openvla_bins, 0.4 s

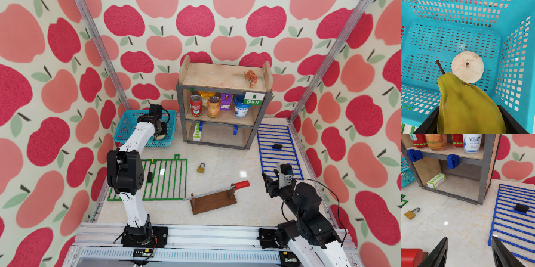R 299 173 708, -24 -51 83, 97 -20 16, 54. L -244 -12 935, -16 13 98, 98 -9 17, 62. Camera 867, 0 -62 -78

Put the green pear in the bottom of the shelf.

128 128 128 128 128 128 150 169 136 108 136 135 128 132
